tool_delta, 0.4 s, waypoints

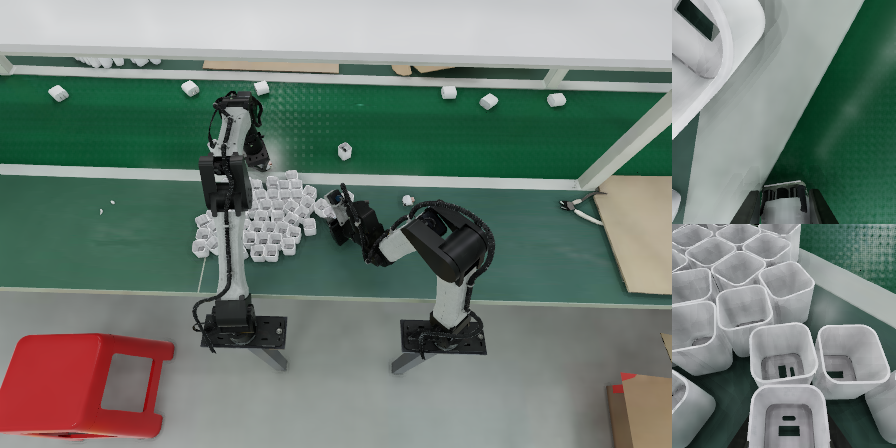R -4 916 501, -56 52 65, 76 0 65, 33. L -226 921 686, 9 100 2, -35 1 94, 28. Camera 940, 1 89 46, 100 -1 0

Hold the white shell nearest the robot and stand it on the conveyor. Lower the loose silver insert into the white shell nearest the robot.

R500500500500500500491 L502498491500500501489
